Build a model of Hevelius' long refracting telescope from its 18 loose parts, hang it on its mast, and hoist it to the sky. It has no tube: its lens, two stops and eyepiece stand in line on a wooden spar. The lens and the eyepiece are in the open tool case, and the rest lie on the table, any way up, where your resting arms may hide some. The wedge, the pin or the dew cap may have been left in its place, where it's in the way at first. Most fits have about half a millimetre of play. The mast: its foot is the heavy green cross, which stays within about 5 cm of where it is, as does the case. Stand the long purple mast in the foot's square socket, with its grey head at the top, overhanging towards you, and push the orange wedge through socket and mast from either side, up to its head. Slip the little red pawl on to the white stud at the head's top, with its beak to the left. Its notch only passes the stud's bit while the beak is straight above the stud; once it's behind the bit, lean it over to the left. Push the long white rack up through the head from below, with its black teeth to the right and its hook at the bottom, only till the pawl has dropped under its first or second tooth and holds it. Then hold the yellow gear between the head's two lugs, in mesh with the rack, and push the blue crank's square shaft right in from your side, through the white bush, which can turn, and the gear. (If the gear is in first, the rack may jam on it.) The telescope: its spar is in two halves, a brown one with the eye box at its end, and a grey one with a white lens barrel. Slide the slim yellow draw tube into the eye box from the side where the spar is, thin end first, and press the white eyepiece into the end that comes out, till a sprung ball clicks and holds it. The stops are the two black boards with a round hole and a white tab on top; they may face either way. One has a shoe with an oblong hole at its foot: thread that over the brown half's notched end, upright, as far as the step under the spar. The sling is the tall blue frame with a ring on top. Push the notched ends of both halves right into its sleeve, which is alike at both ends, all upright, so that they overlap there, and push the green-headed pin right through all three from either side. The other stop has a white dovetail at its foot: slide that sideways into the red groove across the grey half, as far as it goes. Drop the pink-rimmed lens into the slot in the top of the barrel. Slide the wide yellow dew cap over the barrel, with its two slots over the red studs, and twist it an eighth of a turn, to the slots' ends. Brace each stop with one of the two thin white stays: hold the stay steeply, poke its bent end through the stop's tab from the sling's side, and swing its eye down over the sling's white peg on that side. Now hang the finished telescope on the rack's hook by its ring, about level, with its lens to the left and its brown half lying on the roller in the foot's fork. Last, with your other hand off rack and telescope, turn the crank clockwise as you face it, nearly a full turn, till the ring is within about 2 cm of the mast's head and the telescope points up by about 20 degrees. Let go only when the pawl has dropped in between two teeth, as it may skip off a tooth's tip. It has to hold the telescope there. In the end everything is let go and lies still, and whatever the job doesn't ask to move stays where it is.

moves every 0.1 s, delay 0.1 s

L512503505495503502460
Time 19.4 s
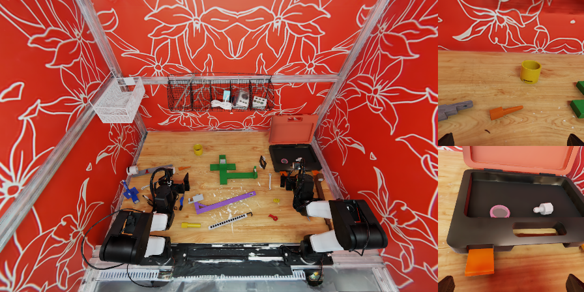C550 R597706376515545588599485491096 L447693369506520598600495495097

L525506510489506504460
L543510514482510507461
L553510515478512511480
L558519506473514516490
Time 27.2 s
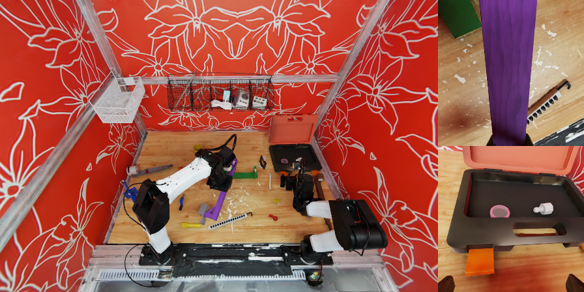C550 R597706376515545588599485491096 L506689345529596496592471474022

L520450492472472471490
L520449492471473470490
L521448491470474470490
L521446491468475470490
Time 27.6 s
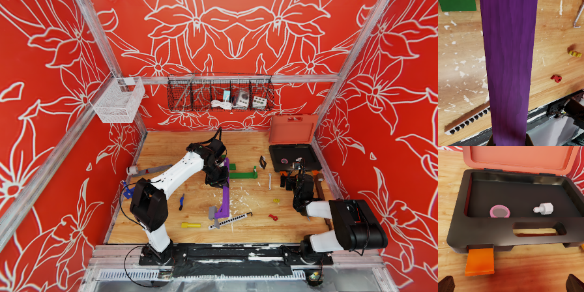C550 R597706376515545588599485491096 L508683346551585485586451513022

L521444492467477470490
L521442493466478469490
L521441494466481469490
L520441493465483469490
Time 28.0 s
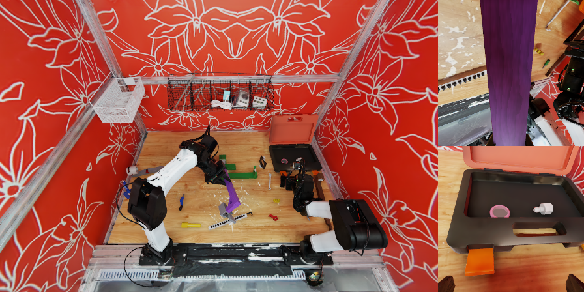C550 R597706376515545588599485491096 L511675347572566479566444550022

L518443492466487470490
L515444491467490471490
L513446492472494474490
L511448491476497476490
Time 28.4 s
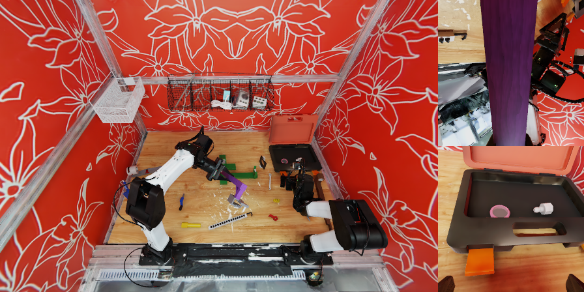C550 R597706376515545588599485491096 L514668348586545476545453576022

L508454491484500480490
L505460489491501484490
L503464489495502487490
L502467489498503488490
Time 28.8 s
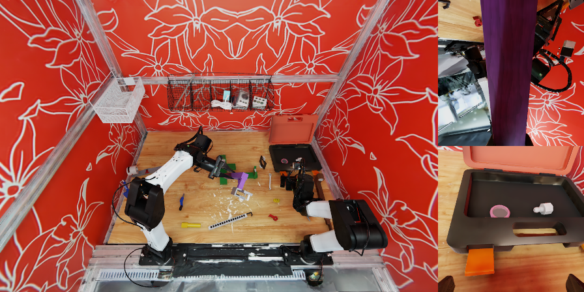C550 R597706376515545588599485491096 L516665348590535475538460583022

L502468490499504489490
L502470490499504489490
L501473490499504490490
L501477492500503492490
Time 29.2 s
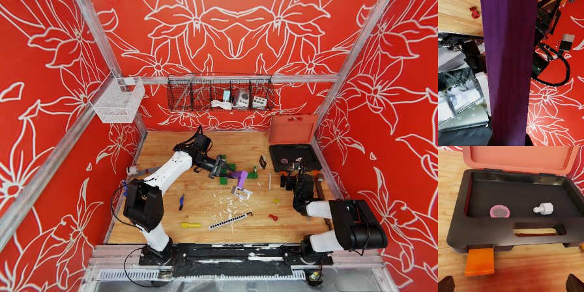C550 R597706376515545588599485491096 L516661347592530474537459583022

L501484495500502494490
L501491499500501497490
L502497501
L501499501
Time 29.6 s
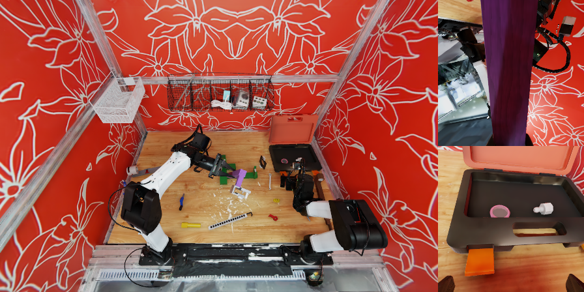C550 R597706376515545588599485491096 L516656345593525472536457583022

hold
L501501501
L501501501
L501502501
L500502501
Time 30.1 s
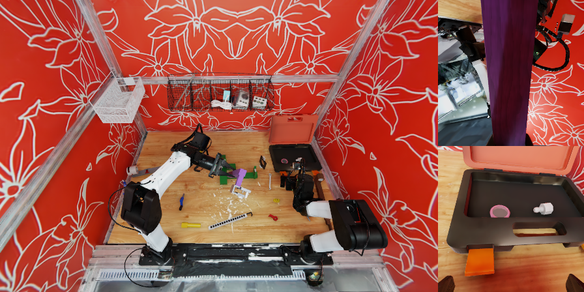C550 R597706376515545588599485491096 L516656346593525472536457582022

L500503501
L500503501
L500503500
L500503501
R488493503503495501460 L500503501
R476486506506489502460 L500502500
R459474508511481504460 L500502500
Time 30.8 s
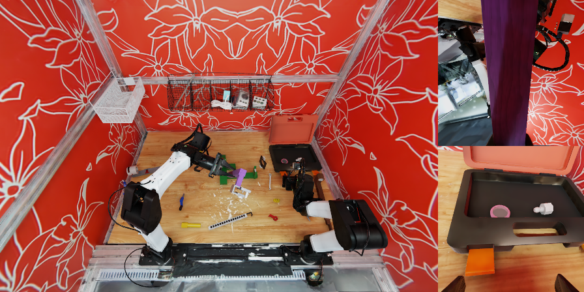C550 R595706376512545589599486494057 L516656346593525472536456582022

R447462510516475505476 L500502500
R439451507520471505487 L500502500
R435446503521469505500 L500502501
R434444496522468505500 L500502500
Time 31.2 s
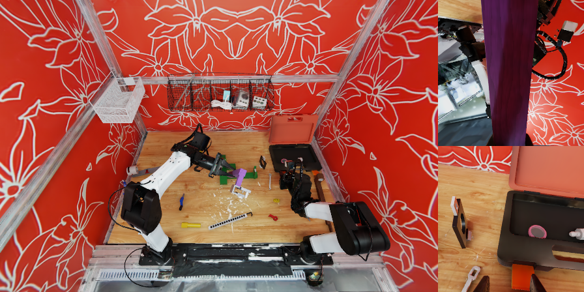C550 R579697378486533593598490518034 L516656346593525472536456582022

R435444491522468505500 L500502500
R437443484523468505500 L500502500
R438443478523468504500
R441442471524467504500
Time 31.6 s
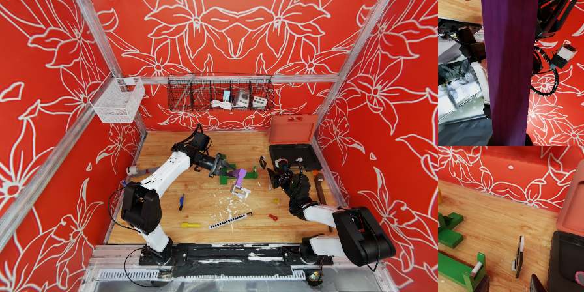C550 R559684374456516588588490546034 L516656346593525473536457582022

R443442466525467504500
R447444459525467504500
R449445454526467503500
R454446448526468503500
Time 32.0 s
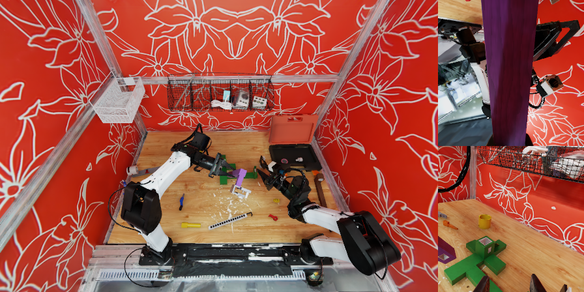C550 R543670364429497570570481569034 L516656346593526473536457583022

R458448444527469503500
R464454445525471503500
R469459448523474503500
R474466458520479502500
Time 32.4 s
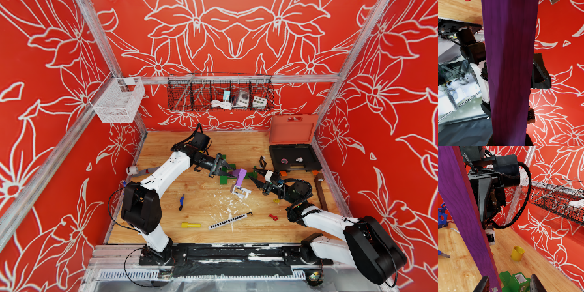C550 R531659348412483544547467582034 L516656346593526473536457583022

R477468466517483503500
R486475479513490503500
R493482489509495502500
R498488496506498501500
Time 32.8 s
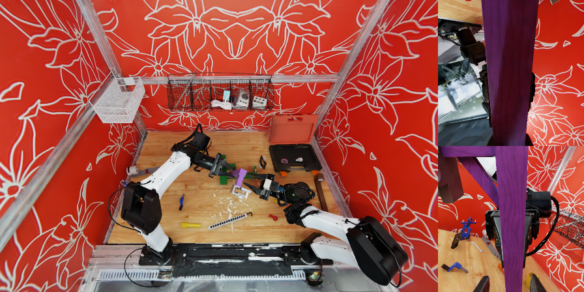C550 R525654340407478529536458584034 L516656346593526473536457583022

R499490498504499501500
R499490498504499502500
R499491499503500502500
R499492499503500502500
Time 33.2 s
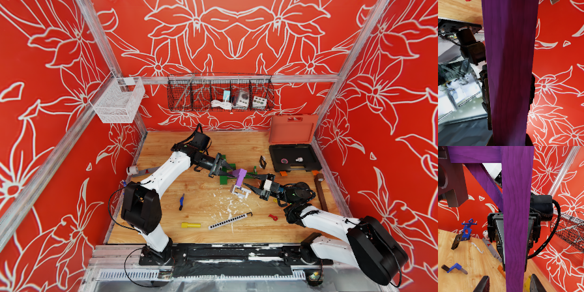C550 R525653339407477528535457583034 L516656346593526473536457583022

R499494499
R500497500
hold
hold
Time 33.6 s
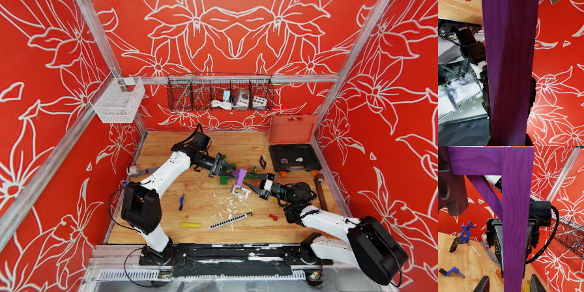C550 R525651339407475527535455582034 L516656346593526473536457583022

hold
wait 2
R493499504499500500500
R487498507498499501500
R488498507
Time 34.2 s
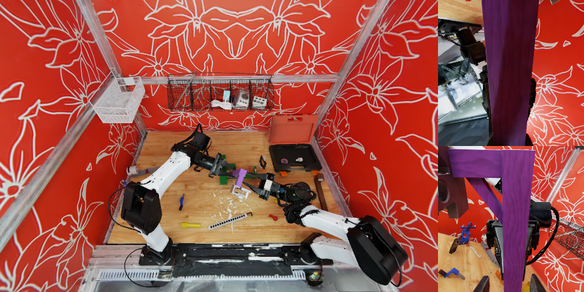C550 R523650339407475526535456583034 L516656346593526473536457583022

R489499507
R491498506
R489497506
R491498506
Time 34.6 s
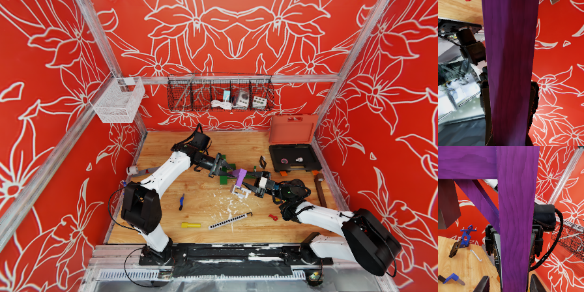C550 R519649341407474525534456583034 L516656346593526473536457583022

R492500506
R492501505
R491502506
R492502506
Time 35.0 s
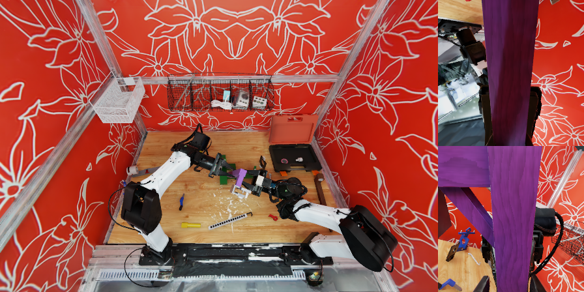C550 R516648341407473525535456583034 L516656346593526473536457583022

R495503505
R497505505
R498507504497501499500
R498507503497501499500
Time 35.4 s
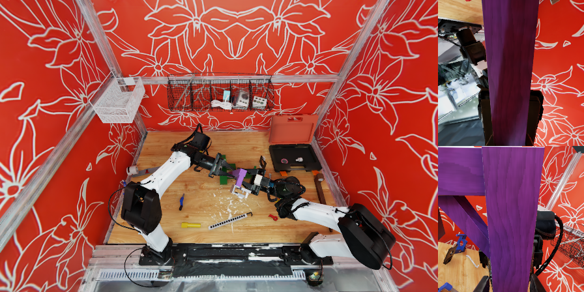C550 R515647342407472525536456582034 L516656346593526473536457583022

R498507503
R499505502
R500505502
R500504501
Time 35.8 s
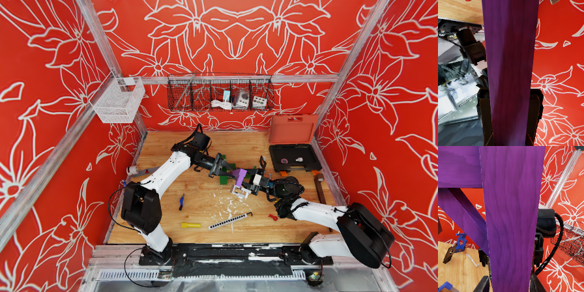C550 R515648342407473526536457583034 L516656346593526473536457583022

R500504501
R500504501
R500503500
R500502500
hold
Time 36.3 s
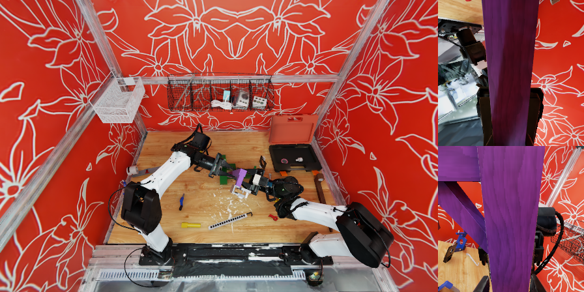C550 R515648343407473526536457583034 L516656346593526473536457583022

hold
R500501500500499500467
R500501500500500500467
R500501499500499500479
R500501499500499500479
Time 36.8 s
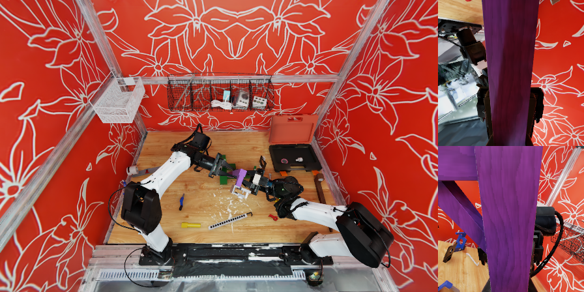C550 R515648343407473527536457583022 L516656346593526473536457583022

R500501499500499500479
hold
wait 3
L500500501500500499514
L500500501500500499510
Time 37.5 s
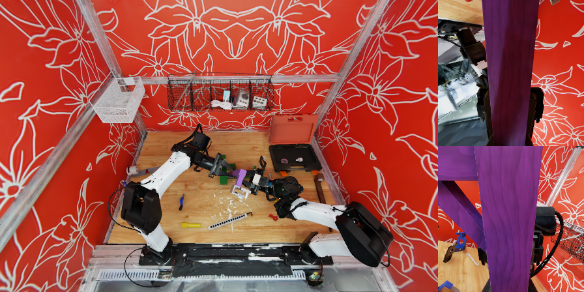C550 R515648343407473527536457583022 L516657346593526473536457583023

L501499500500501499508
R501496500
R501495500
R501495500
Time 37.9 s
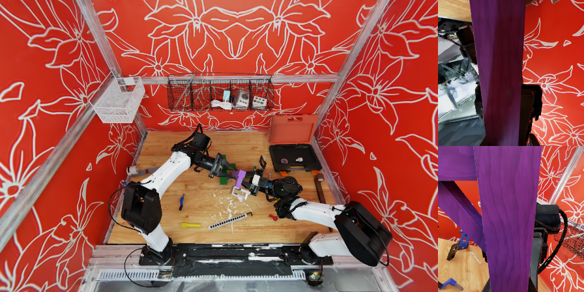C550 R515650342407475526534457584022 L516656346593525472536457583032

R501495500 L491498504
R501495500 L481495507
R501495500 L475493508
R501496500 L474492506501500501500
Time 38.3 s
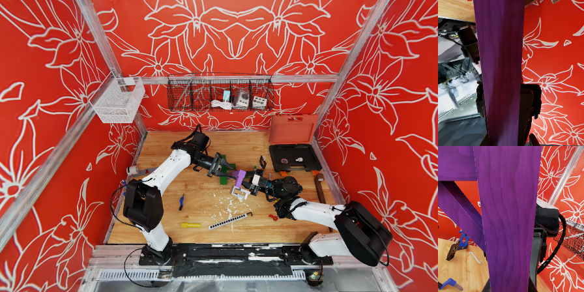C550 R515650343407475526535458583022 L513656348593525472537457583032

R501496499 L477492502
R501496499 L482493497
R501496499 L487495494
R501496499 L489496495
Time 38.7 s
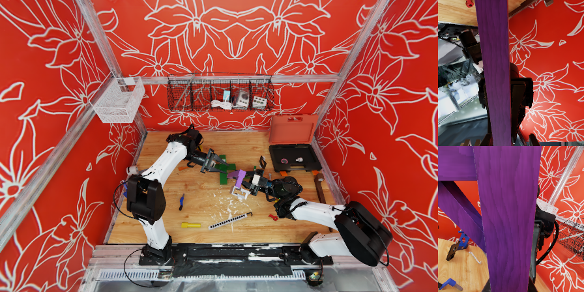C550 R515650342407475526535458584022 L507655350593526473537455581032

R500496499 L489495496
R500497500 L489494499
R500498500 L488494500
L488494499
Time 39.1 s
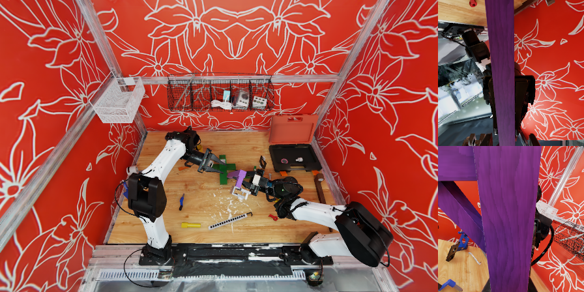C550 R515649342407474526535457584022 L505654350593526472537454581032

L491495498
L494496497
L496497496
L497497497
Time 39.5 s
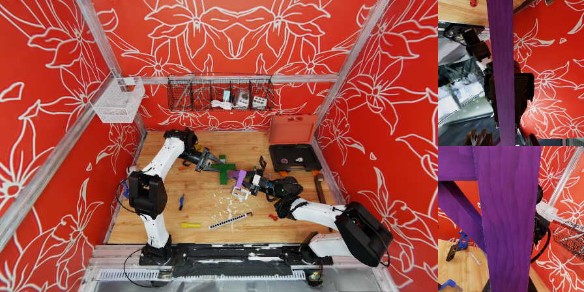C550 R515649342407474526535457584022 L503653350593525472537454581032

L497497498
L497497498
L497498499
L498499499
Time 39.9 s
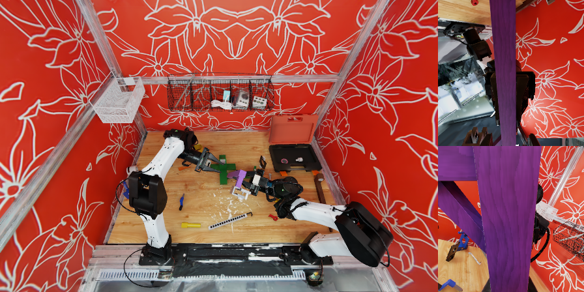C550 R515649342407474526535457584022 L502653350592525472537455581032

hold
hold
hold
L501507499505503503500
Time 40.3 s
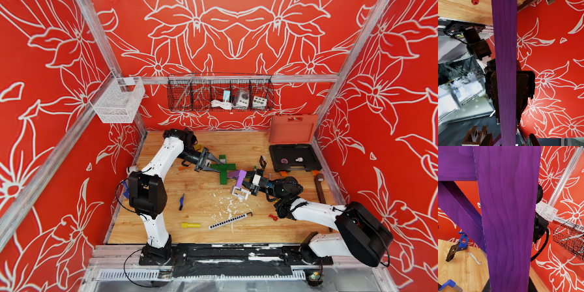C550 R515649342407474526535457583022 L502653350593525472537456582032

L502515498511505506500
L501527499521509510500
L499538502529511514500
L498547506536513517500
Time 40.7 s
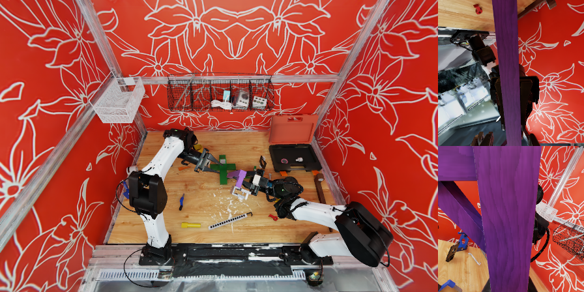C550 R515649342407474526535457583022 L502657350589534471544449574032

L497553509540514518500
L495553514542515519500
L493550519545515519500
L491545525547515519500
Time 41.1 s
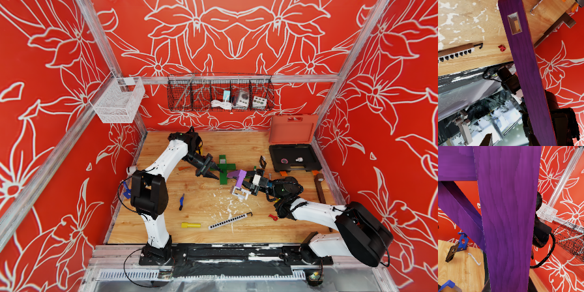C550 R515649342407474526535457583022 L501673352577557473563439549032

L490543529548514519500
L490540535549514519500
L489538539549514520500
L489533544549513520500
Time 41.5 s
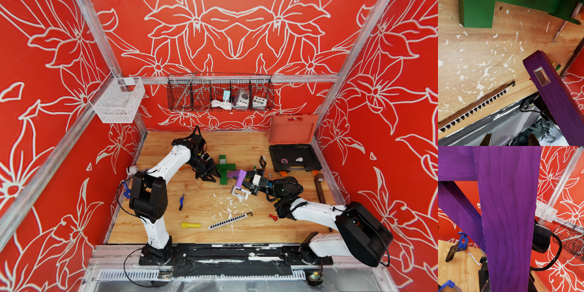C550 R515649342407474526535457583022 L497688357561578486579441517032

L488529548549512520500
L488524550549510521500
L488519552549509521500
L489512551547508519500
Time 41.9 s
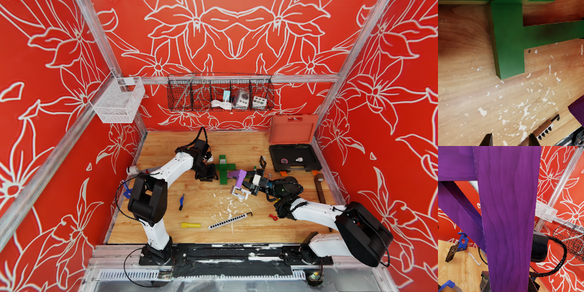C550 R515649342407474526535457583022 L493701364543590508590458487032

L490505551545506518500
L491498547540504515500
L494493542536503512500
L498486534528501507500
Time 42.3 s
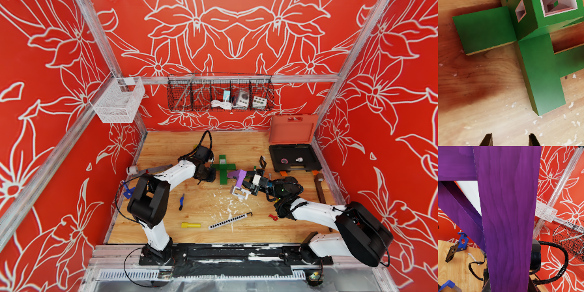C550 R515649342407474526535457583022 L489708372529591530593479471032

L501482527522500504500
L503479522518500501500
L503481517515500500500
L504482514513499499500
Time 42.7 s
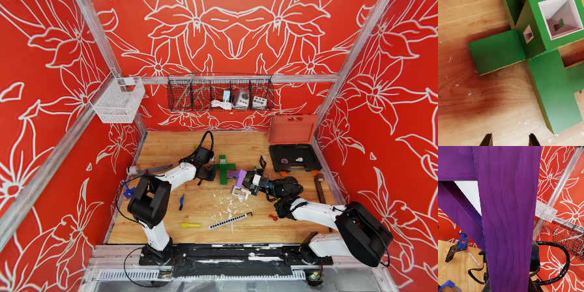C550 R515649342407474526535457583022 L488708376526589537594486468032

L504483512512499499500
L504484511510499499500
L503488510508499498500
L502494508505499499500
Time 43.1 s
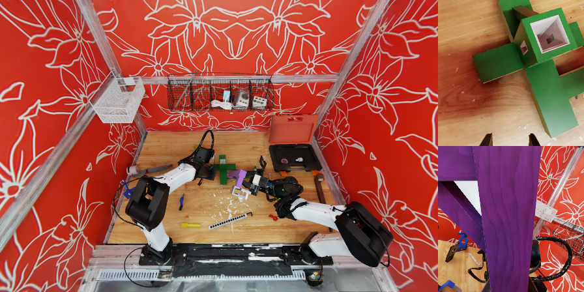C550 R515649342407474526535457583022 L488704378526586545594489467032

L501499504
hold
hold
L501502499
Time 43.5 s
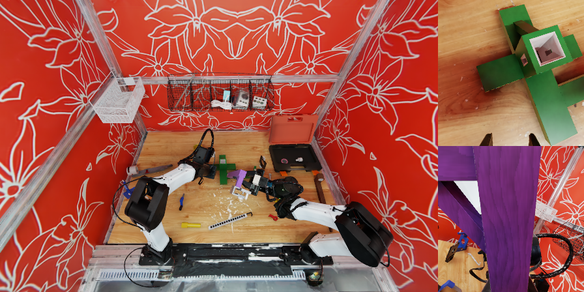C550 R515649342407474526535457583022 L489704379526584547594489467032

L501502499
L500502499
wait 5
R498498515497498498490
R495496529494496496490
R492496540490493493490
R489503542486490491490
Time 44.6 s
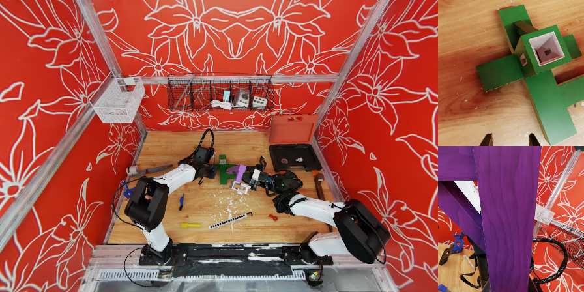C550 R514643350407473525535456583022 L489704379526584547594489467032

R487510539483487490490
R489516525484489491490
R490518525483489491490
R490515528482488491490
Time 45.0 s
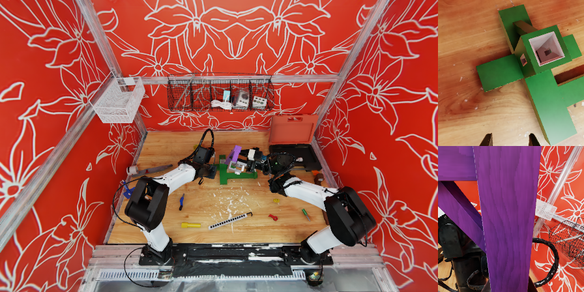C550 R511642361404481520526462589022 L489704379526584547594489467032

R489510538482487491490
R492512530483490492490
R492515527481489492490
R491516528480488491490
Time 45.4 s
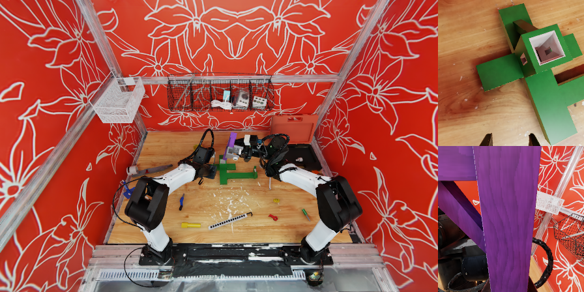C550 R508640373402487514517469594022 L489704379526584547594489467032

R490512537479488492490
R494514530481491492490
R495517525481491493490
R495518520481491493490
